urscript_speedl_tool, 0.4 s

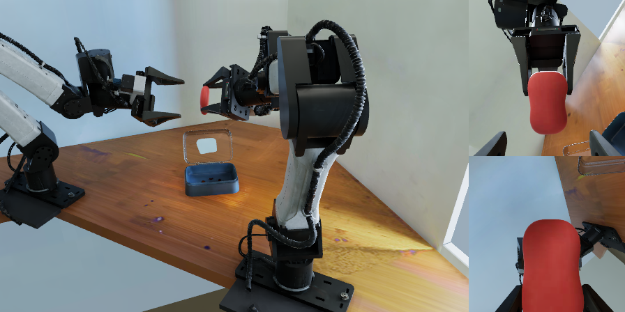R -60 350 847, -82 32 47, -8 75 -65, 50. L -129 360 870, 99 -1 -16, -9 78 -62, 73. Camera 571, 0 50 86, 100 1 0

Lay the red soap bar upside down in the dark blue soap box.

speedl(in_tool([-0.001, 0.000, 0.000, 0.01, -0.02, -0.01]), a=5) # right
rq_move(132) # right
speedl(in_tool([0.000, 0.000, 0.000, 0.00, 0.00, 0.00]), a=5) # left
rq_move(59) # left
